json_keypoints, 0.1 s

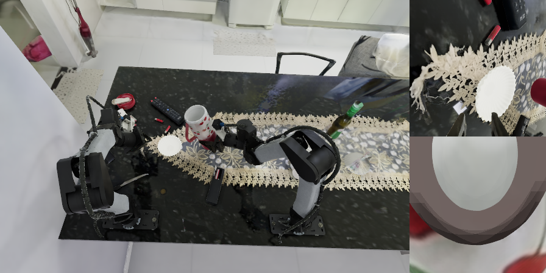R 324 41 106, 35 90 -24, 94 -34 8, 77. L 294 283 83, 40 -50 -77, 27 -74 62, 27. Camera -176 44 892, 53 0 -85, 3 -100 2
{"right": {"points": [281.7, -67.2, 134.2, 278.9, 58.0, 101.6, 369.4, 24.7, 109.4]}, "left": {"points": [245.9, 342.1, 175.8, 300.2, 265.1, 97.8, 287.2, 300.2, 68.6]}}

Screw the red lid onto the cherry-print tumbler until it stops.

{"right": {"points": [299.1, -75.7, 136.4, 304.6, 40.3, 95.2, 358.5, 26.8, 102.4]}, "left": {"points": [258.4, 362.4, 193.8, 312.1, 277.5, 120.2, 301.9, 331.2, 81.3]}}
